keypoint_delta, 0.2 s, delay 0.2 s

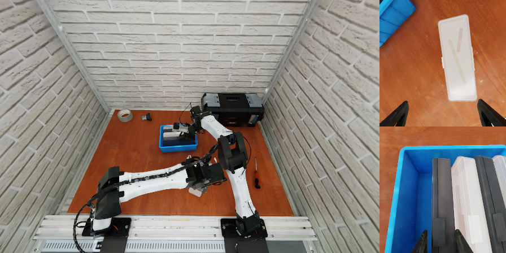R -47 724 491, -68 74 -4, -7 -2 100, 32. L 30 676 237, 1 92 39, 84 20 -50, 87. Camera 800, 1 78 63, 100 -1 0

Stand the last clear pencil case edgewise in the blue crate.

R506447495500501506502502497 L501502500506499496497501500
